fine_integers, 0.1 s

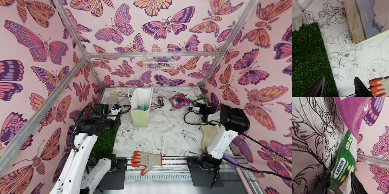R 469 -433 24, 90 -2 -43, 43 -2 90, 33. L 215 267 209, 45 -17 -88, -35 -94 0, 49. Camera -52 71 797, 63 0 -77, -1 -100 -1
46905,-43344,2351,15519,14970,9612,3330,21516,26672,20945,29150,-5251,7419,4904

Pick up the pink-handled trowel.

47177,-43169,2020,15189,15015,9918,3390,21519,26671,20937,29154,-5244,7434,4926
